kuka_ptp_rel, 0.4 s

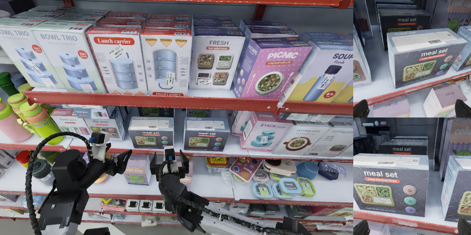R joints 62 69 36 24 52 7, 274 7 456, 98 17 -9, 18 -98 0, 93. L joints 8 37 43 -25 28 3, 266 188 487, 89 -35 -29, -33 -94 11, 92. Camera -62 -31 1005, 70 2 -72, 4 -100 2

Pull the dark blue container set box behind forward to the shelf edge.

END
